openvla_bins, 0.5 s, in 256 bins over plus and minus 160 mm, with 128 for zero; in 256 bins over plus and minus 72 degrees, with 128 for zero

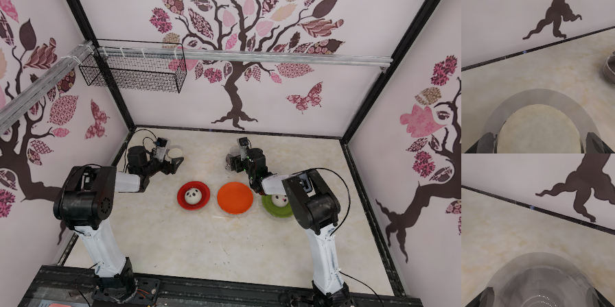R 34 0 945, -39 -45 80, 91 -31 27, 80. L -244 8 916, 52 -38 76, 83 42 -36, 78. Camera 805, 1 -65 -76

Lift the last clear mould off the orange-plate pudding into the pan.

132 128 117 128 128 128 255 133 133 124 120 126 120 186
